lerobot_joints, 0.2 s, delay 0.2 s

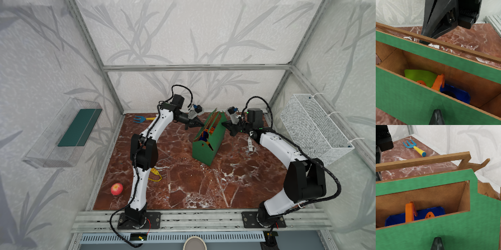R joints 8 91 68 -11 -36 -21, 431 -138 223, 58 69 -44, 76 -65 -1, 0. L joints -21 127 122 -55 61 56, 422 -16 228, -9 -90 -42, -100 9 3, 0. Camera -133 63 882, 65 0 -76, -1 -100 -1
{"right_j1.pos": 8.3, "right_j2.pos": 91.0, "right_j3.pos": 68.4, "right_j4.pos": -10.8, "right_j5.pos": -36.0, "right_j6.pos": -21.1, "right_grip.pos": 0, "left_j1.pos": -21.4, "left_j2.pos": 127.5, "left_j3.pos": 122.0, "left_j4.pos": -55.3, "left_j5.pos": 60.8, "left_j6.pos": 56.1, "left_grip.pos": 0}

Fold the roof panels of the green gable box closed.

{"right_j1.pos": 10.4, "right_j2.pos": 93.5, "right_j3.pos": 68.5, "right_j4.pos": -5.9, "right_j5.pos": -33.7, "right_j6.pos": -19.3, "right_grip.pos": 0, "left_j1.pos": -23.9, "left_j2.pos": 125.5, "left_j3.pos": 116.2, "left_j4.pos": -46.1, "left_j5.pos": 58.6, "left_j6.pos": 51.3, "left_grip.pos": 0}
